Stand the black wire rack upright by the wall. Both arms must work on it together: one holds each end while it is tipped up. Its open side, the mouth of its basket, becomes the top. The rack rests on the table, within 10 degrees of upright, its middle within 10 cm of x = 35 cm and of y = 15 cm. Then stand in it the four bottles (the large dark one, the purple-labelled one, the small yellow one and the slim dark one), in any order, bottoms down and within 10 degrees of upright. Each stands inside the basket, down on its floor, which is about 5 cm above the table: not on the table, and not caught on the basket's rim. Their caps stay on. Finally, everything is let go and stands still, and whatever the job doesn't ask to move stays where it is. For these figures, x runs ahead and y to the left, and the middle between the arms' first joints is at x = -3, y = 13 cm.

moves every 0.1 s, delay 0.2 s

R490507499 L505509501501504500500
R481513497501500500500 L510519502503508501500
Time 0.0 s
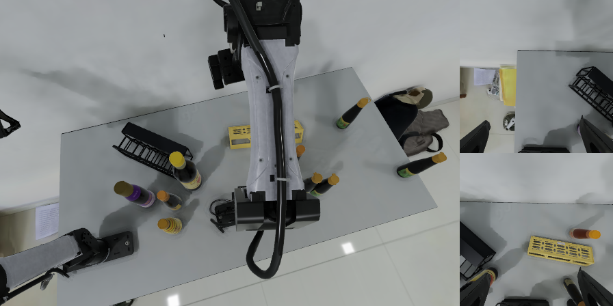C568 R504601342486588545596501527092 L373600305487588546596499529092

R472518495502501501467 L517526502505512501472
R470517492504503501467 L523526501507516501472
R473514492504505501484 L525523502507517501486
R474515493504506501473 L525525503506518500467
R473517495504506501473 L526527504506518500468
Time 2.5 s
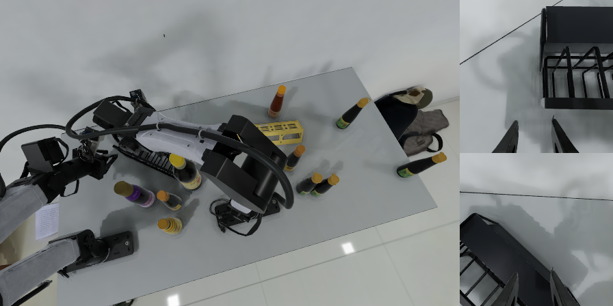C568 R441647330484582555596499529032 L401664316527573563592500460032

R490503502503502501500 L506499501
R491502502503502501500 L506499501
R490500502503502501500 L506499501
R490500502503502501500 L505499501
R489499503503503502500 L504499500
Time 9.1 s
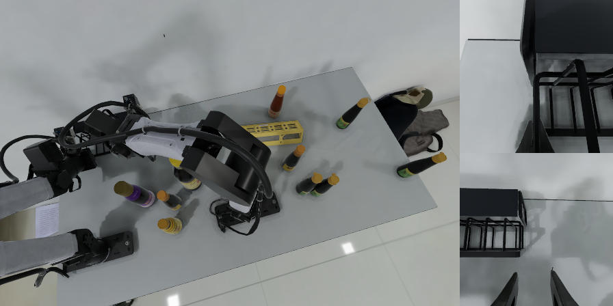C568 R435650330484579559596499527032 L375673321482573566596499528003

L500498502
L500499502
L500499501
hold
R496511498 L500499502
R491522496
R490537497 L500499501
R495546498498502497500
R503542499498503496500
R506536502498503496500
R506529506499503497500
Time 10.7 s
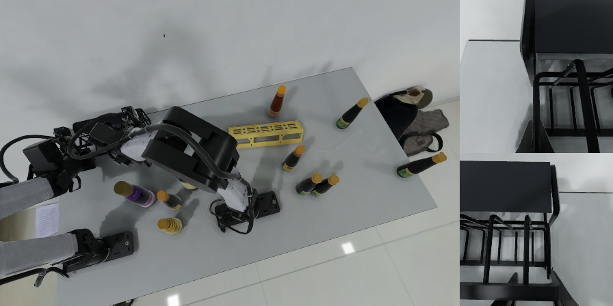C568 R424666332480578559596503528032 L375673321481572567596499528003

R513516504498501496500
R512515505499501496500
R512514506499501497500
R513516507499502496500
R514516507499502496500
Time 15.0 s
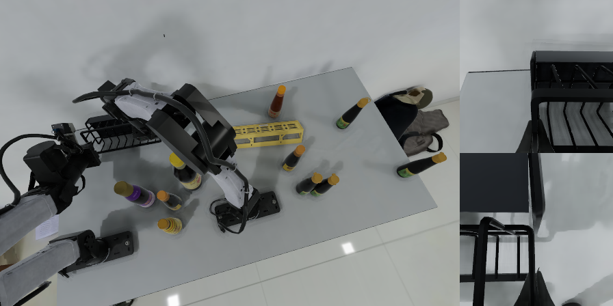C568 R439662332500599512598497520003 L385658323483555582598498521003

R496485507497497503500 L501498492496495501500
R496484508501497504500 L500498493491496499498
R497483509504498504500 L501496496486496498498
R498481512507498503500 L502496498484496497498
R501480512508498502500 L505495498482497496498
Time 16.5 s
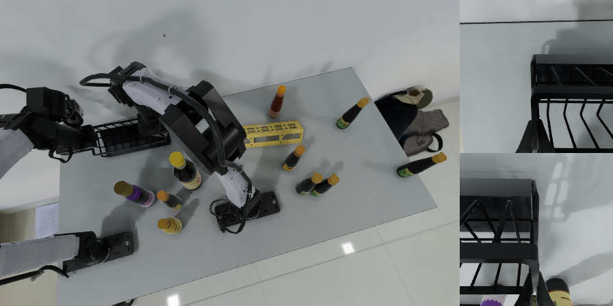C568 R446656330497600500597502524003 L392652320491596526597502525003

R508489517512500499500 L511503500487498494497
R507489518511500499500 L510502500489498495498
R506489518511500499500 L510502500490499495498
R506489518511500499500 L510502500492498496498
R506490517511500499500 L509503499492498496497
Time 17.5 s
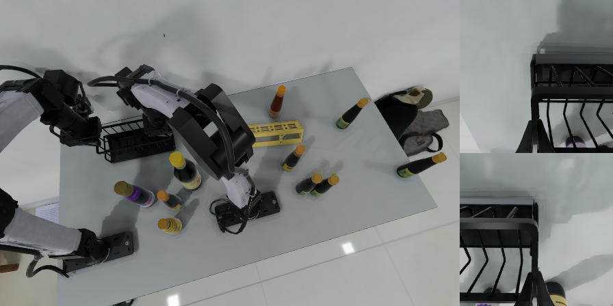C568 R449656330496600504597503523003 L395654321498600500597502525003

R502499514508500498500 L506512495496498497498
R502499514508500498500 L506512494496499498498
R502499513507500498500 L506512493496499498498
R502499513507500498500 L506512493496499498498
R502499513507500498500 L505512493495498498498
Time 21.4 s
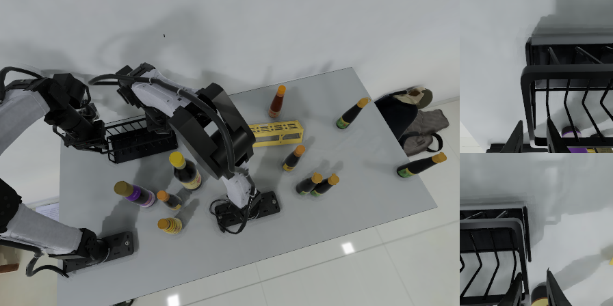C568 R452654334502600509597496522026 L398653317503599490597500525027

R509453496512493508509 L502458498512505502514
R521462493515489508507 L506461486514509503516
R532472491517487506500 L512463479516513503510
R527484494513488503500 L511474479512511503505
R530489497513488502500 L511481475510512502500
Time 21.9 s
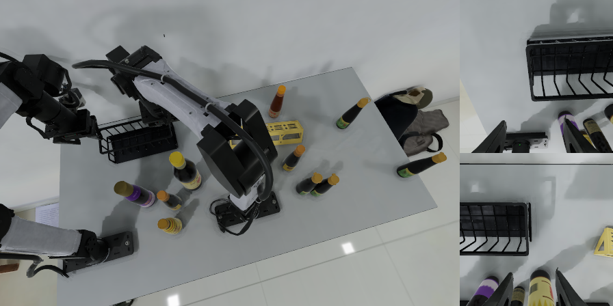C568 R455636331491597521596503527043 L400637316501600502598498520059

R531493497515487503500 L512485472510514502500
R528495495513488502500 L511488476509513502500
R528492493514487504500 L512484477512513502500
R528494493515486505500 L514486474512514501500
R524497492511487503500 L511489478509512501500
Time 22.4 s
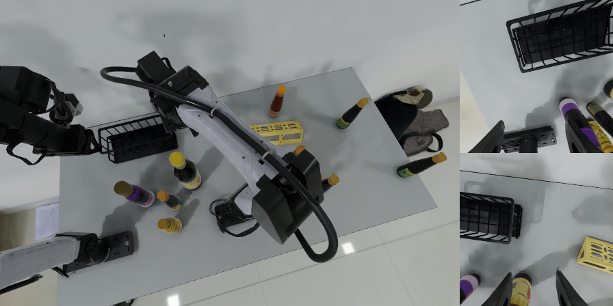C568 R466631329480591537592505539044 L406628304502599517600498503061

R521496490512486504500 L512487477511513500500
R521498489514485506500 L515489473510515500500
R518500488511487505500 L513492477509512500500
R517497487513485506500 L514490475510513499500
R517499487515484507500 L516492471509514498500
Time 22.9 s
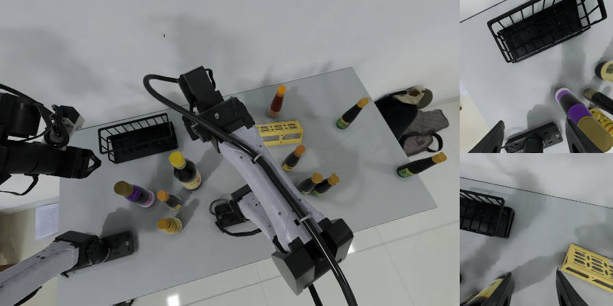C568 R479628327469580551588504548044 L412622294507595531599498484061

R512501487511485506500 L512493477508511499500
R508497485513482507500 L513493476509511498500
R509497485514481509500 L516495473509513497500
R504499486512483507500 L512498479506509498500
R498496486513480507500 L511500482507506497500
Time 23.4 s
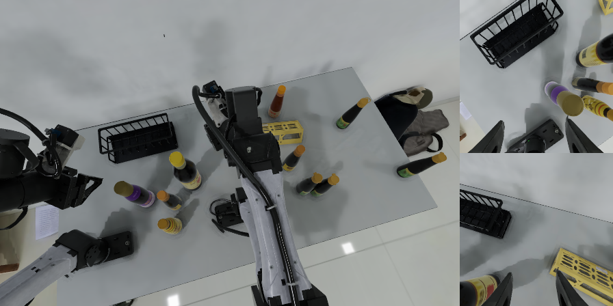C568 R490627324458567561584504553044 L419617283518589542593499463061

R499495486514481508500 L513504483507506497500
R499495490513484507500 L509504489506503498500
R495492493515483506500 L506508497505500497500
R496492494513485506500 L506513502504498498500
R498493496512487505500 L506514501503500499500
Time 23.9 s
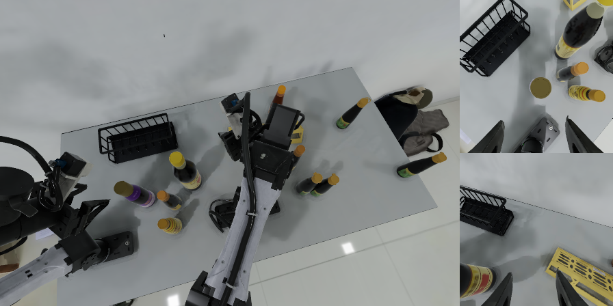C568 R496627319447557563579506561044 L425618274529584546585499447061

R496491500513489502500 L504512504503498499500
R495490502512491500500 L502510506502497499500
R495491501509494501500 L501510506501497499500
R496493501506496502500 L501509506
R497494501505497502500 L501508505
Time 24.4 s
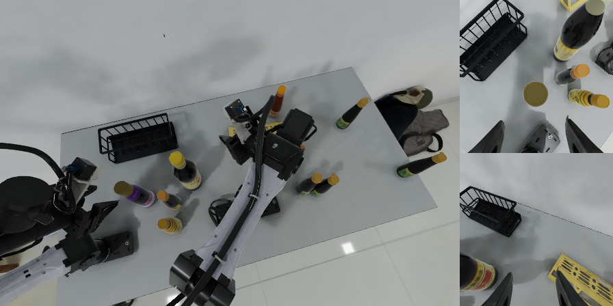C568 R497626317439550561573505568044 L428623274531582547584499446061

R497495501504498502500 L501508505
R498497501502498502500 L502508505
R499498500 L501506504
L501504503
L501502502
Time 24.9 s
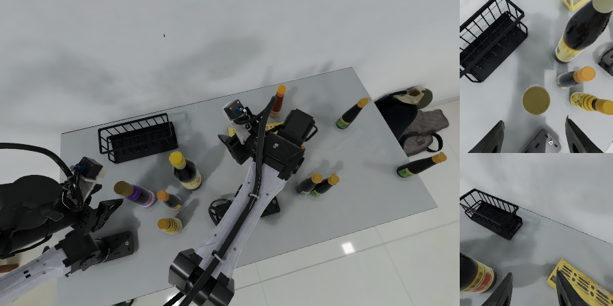C568 R496625318437547562571503571044 L429626275531582548585499447061

hold
hold
hold
hold
hold
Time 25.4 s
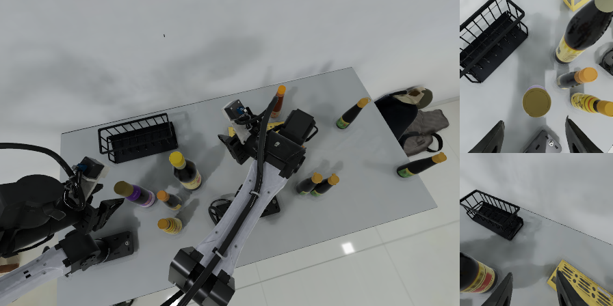C568 R496625318436546561570503571044 L429627276531582548585499447061

hold
hold
L504507505
L508514509
L508519510
L507521509
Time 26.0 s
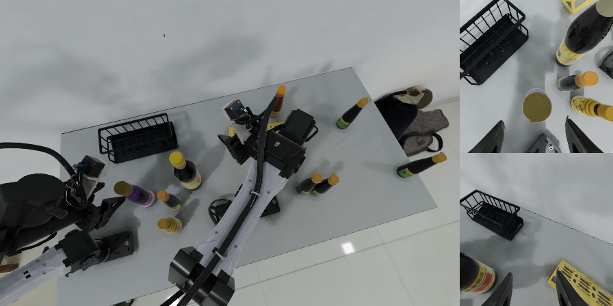C568 R496625318436546561570503571044 L430628277532581550585499448061

L506519508498501503500
L505517507498501503500
L503511504499501502493
L501506501499501502493
L500503500
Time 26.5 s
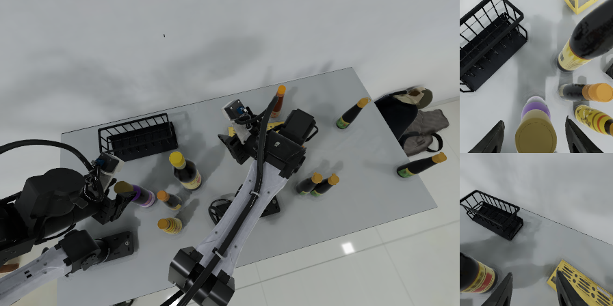C568 R496625318436546561570503571044 L432634281531581550586499448060

hold
hold
hold
L501501500499500501493
L501501500499500500493
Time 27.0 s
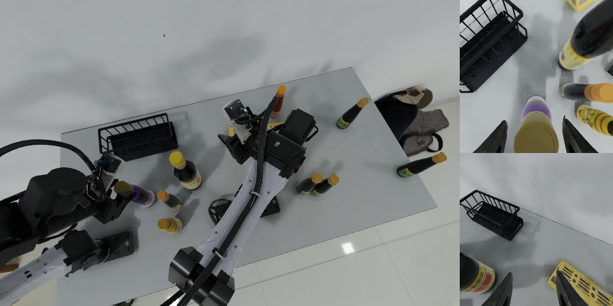C568 R496625318436546561570503571044 L432635281531581550585500448055

hold
hold
hold
hold
L500499500500500500460
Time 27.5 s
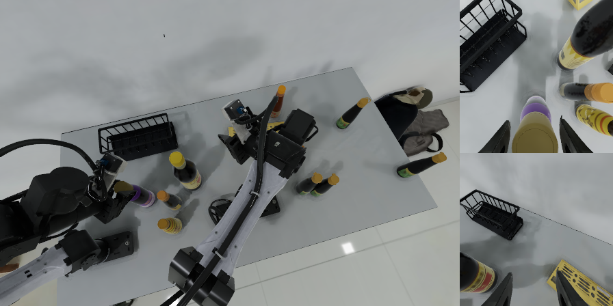C568 R496625318436547561570503571044 L433636281531582549585500447049

L499499500500500500460
L500499500500500500466
L500499500500500500466
L500499500501500500466
L500491500
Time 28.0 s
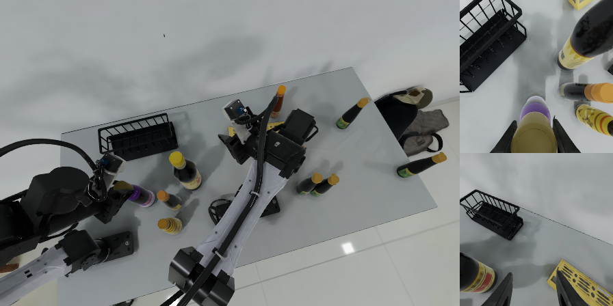C568 R496625318436547561570503571044 L433636281531582549585499447034

L500482500
L500468500
L503454503
L506442507505500495490
L508436509507500494490
L507439517506500494490
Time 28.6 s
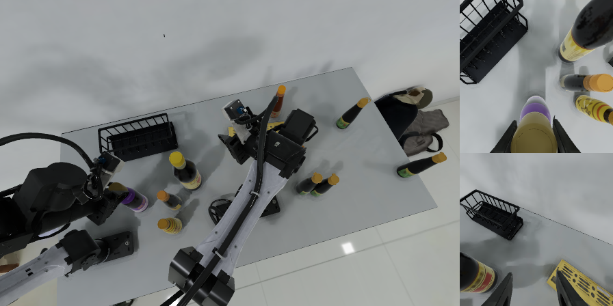C568 R496625318436547561570503571044 L431631280526586544585501447034

L507443525505499495490
L509445538505500496490
L511446545506502497490
L512453546506503496490
L511459541506504497490
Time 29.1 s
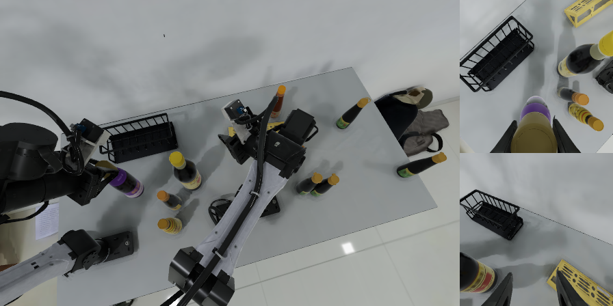C568 R496625318436547561570503571044 L433612289526585545587499451034

L510462537506504497490
L508469524506504497490
L507471526506503496490
L507469530506502496490
L509466539506502496490
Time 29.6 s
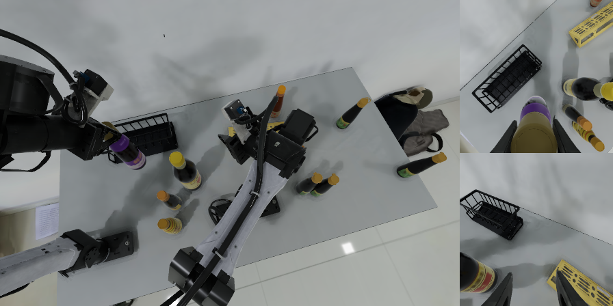C568 R496625318436547561570503571044 L435603306525586545587500451034

L508472528506502497490
L508475528506502497490
L508475531506502497490
L508474535506502496490
L507481535506502497490
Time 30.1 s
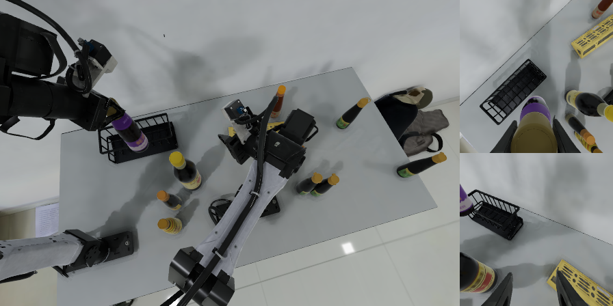C568 R496625318436547561570503571044 L437598319526586545587499451034

L507485531505502497490
L506484524506502497490
L505489517506502497490
L504492511506501497490
L505494510506501496490
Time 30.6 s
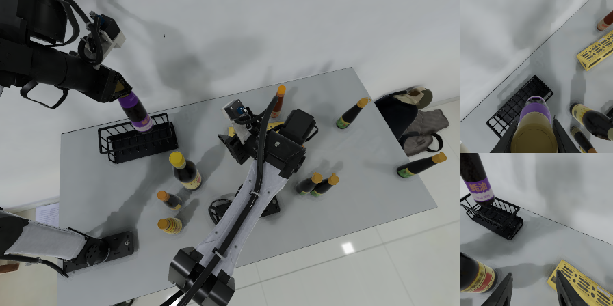C568 R496625318436547561570503571044 L439599332525586544588499452034

L504499506504501497490
L502501501503501498490
L502498500504501498490
L501495498504501498490
L501491496505501497490
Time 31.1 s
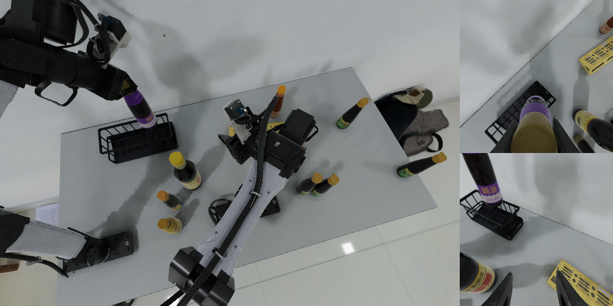C568 R496625318436547561570503571044 L439603336526585546588499452034

L500489496506501497490
L500486495507501497490
L500481494507501497490
L500477495508501496490
L500475495508501496490
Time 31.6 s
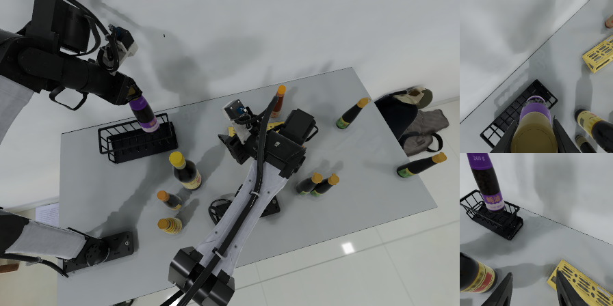C568 R496625318436547561570503571044 L440609337525587543588499452034

L500476495507501496490
L500476495507501497490
L500476495507501497490
L500478496507501497490
L501484498505501497490
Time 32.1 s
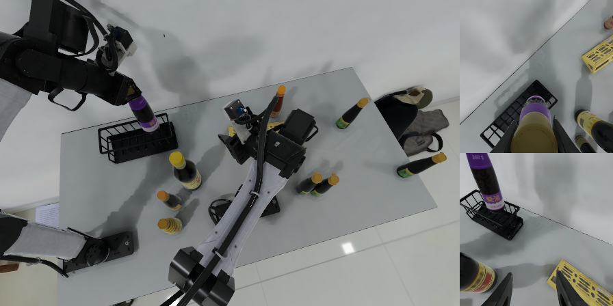C568 R496625318436547561570503571044 L440607336526586545587499452034

L502492500503501498490
L501499501
L501501502
L500501502
hold
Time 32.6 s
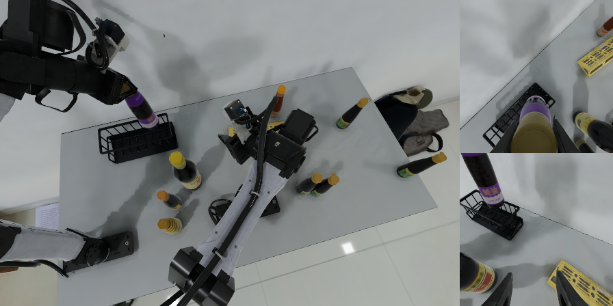C568 R496625318436547561570503571044 L440602335529582549587499451034

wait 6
L501507499
L501511497
L500518494
L499518490
L499516491
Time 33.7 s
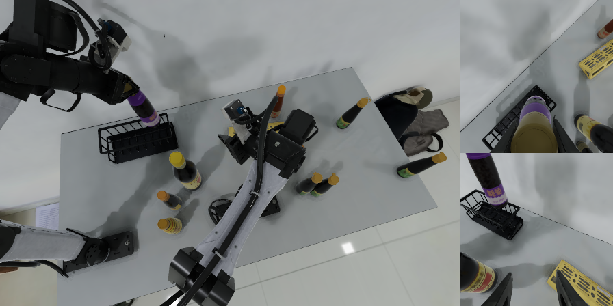C568 R496625318436547561570503571044 L440605336529582550587499451034

L500516493
L501519493
L501522493
L503522491
L505520490
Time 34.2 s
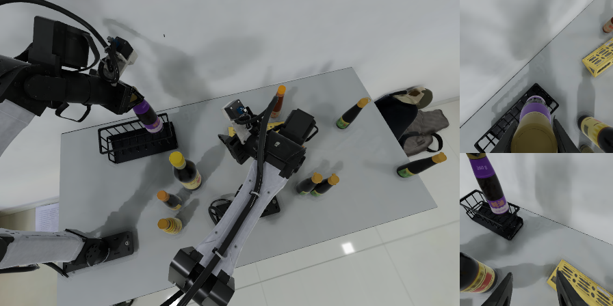C568 R496625318436547561570503571044 L440613336529582550587499451034

L506516490
L508513490
L506510491
L503508492
L501506493
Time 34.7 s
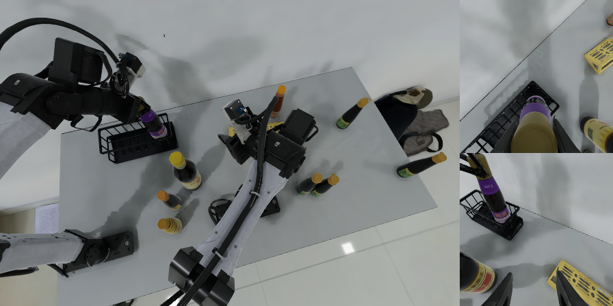C568 R496625318436547561570503571044 L441622334530582549586499450034

L501504494
L501503494500499502514
L501503495499499502512
L501503495499499502510
L501506494498499502500
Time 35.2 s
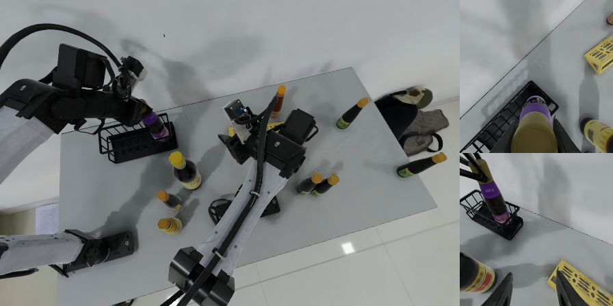C568 R496625318436547561570503571044 L442623334530581550586498450040

L501509495497499502500
L500509495497499502500
L496498492497499502500
L493487487497499502500
L492471486
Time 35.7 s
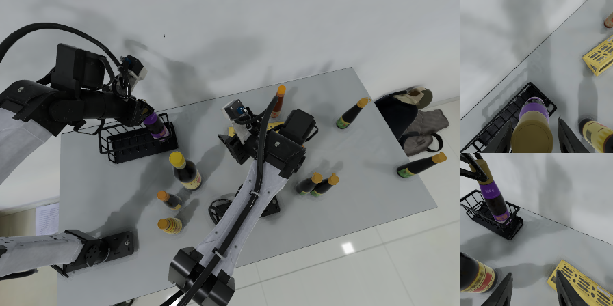C568 R496625318436547561570503571044 L442622333530581550587499450045

L493455489504500498500
L495456483506503497506
L495465476506505497506
L497479467504509498506
L500488462504512498500
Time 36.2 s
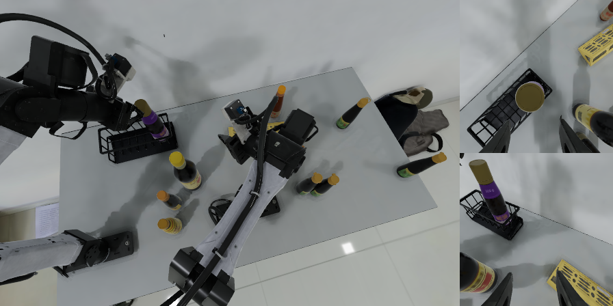C568 R496625318436547561570503571044 L439613325528583548587499450049

L503500463502513498500
L505510461500515498500
L506515459499516499500
L507515458500516498500
L507514457501517497500
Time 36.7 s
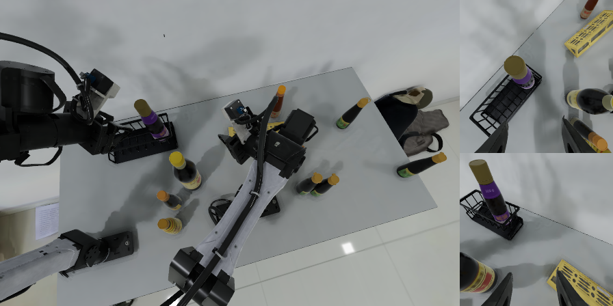C568 R496625318436547561570503571044 L437608310536579550581501441053

L508516457500517497500
L509517459500517497500
L510520460500517497500
L510522460500516497500
L510521461500516497500
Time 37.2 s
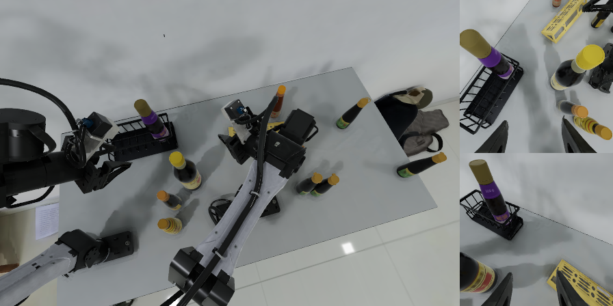C568 R496625318436547561570503571044 L438613292547576545569500428053

L512524464500515497500
L513527467500514498500
L511525474499511499500
L510526484498506500500
L510525492498503500500
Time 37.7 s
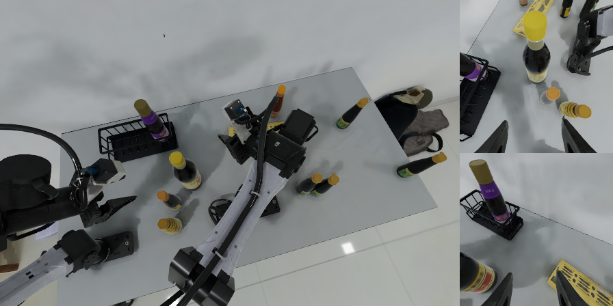C568 R496625318436547561570503571044 L442621277559571537553501415053

L508525495497502501500
L505519497
L505516500
L505515502
L504516502
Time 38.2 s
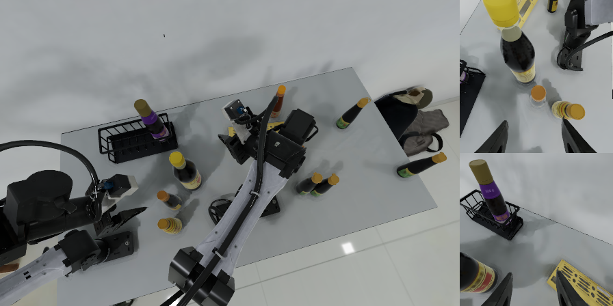C568 R496625318436547561570503571044 L446628273562571533547500412053

L504516502
L504515502
L504515502
L504516501498500502500
L503514501498500503500
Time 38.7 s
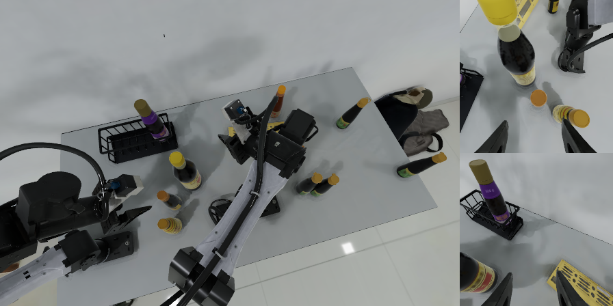C568 R496625318436547561570503571044 L448630274563570534548500412053

L501512500497500503500
L501509501498500503500
L501509501498500502500
L501509501498500502500
L501509500497500502500
L500507500498500502500
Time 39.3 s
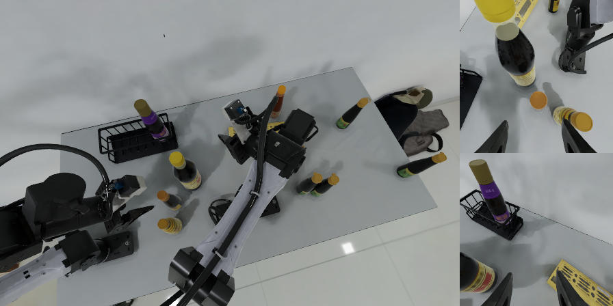C568 R496625318436547561570503571044 L448632275563570534548500412053

L500504500
L500502500
hold
hold
hold
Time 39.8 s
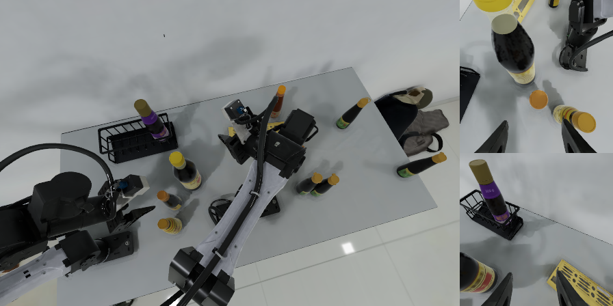C568 R496625318436547561570503571044 L448634275562571533548500412053

hold
L508507502
L515513504
L515519505
L512519506
L509515506
L508513505
L504507503499499501493
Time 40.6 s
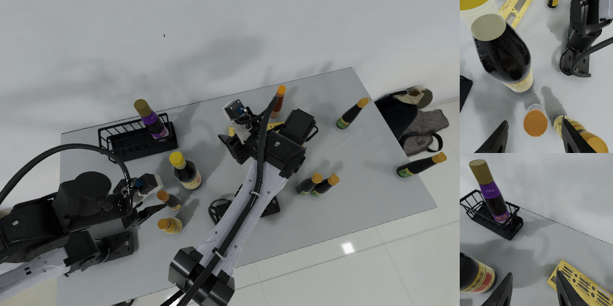C568 R496625318436547561570503571044 L455640277562571533547499412053

L501503501499500501493
hold
L500498500
L500498500
L500498500
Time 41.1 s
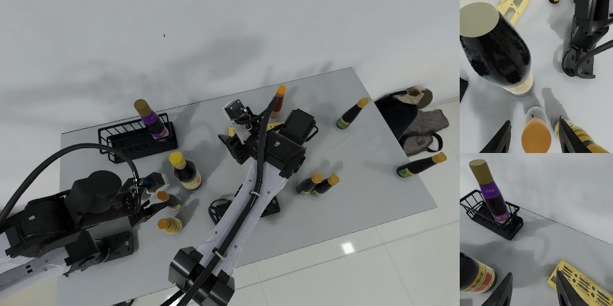C568 R496625318436547561570503571044 L456643278561572532548499412047

L500498500501500499493
L500498500501500500493
hold
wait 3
L500499500500500500460
L500499500500500500460
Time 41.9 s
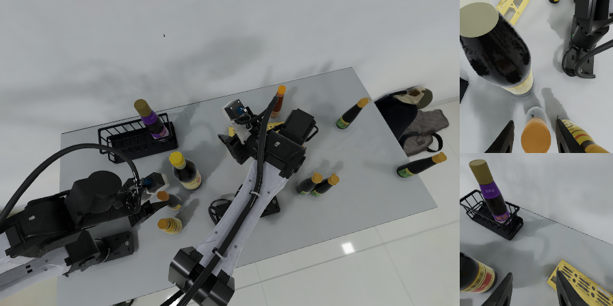C568 R496625318436547561570503571044 L456643278561572532547499412041

L500499500500500500476
L500499500500500499476
L500499500500500499476
L500490502
L500480505
L501464507
L505447510502500497490
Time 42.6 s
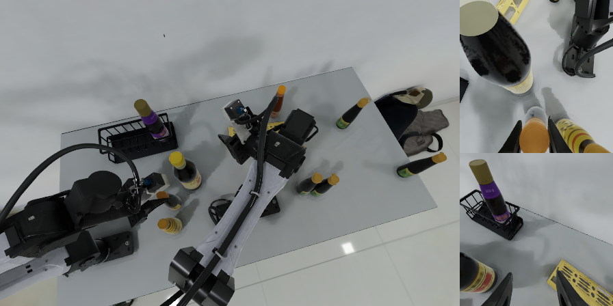C568 R496625318436547561570503571044 L456642277560573532548499412024

L505441515504501494490
L502442517505501493490
L491448526504501495490
L484449533503501495490
L484452536504503495490
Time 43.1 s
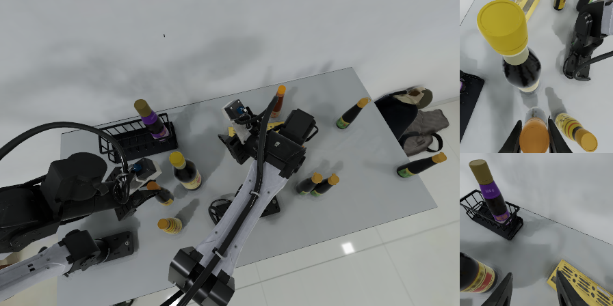C568 R496625318436547561570503571044 L453628281557576532551499414024

L487457532505506494490
L489462529506507494490
L494470519506507494490
L494470521506507494490
L490470524505506495490
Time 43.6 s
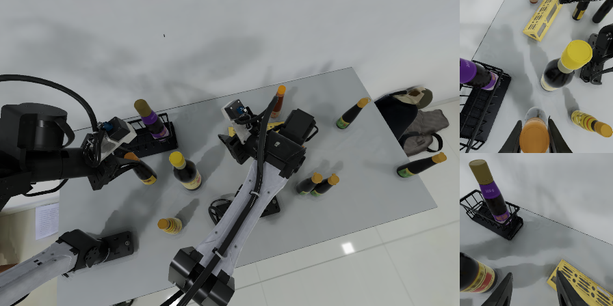C568 R496625318436547561570503571044 L443616296555577534556497417024

L486468533505504495490
L492473524506505495490
L492473524507505495490
L490472526506505495490
L485470534506503495490
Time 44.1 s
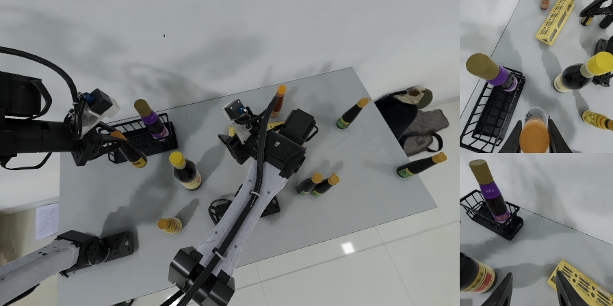C568 R496625318436547561570503571044 L436611306555576534556497417024

L491476526506504496490
L491478527506504496490
L490478530506504495490
L486478537506502495490
L489484538505502496490
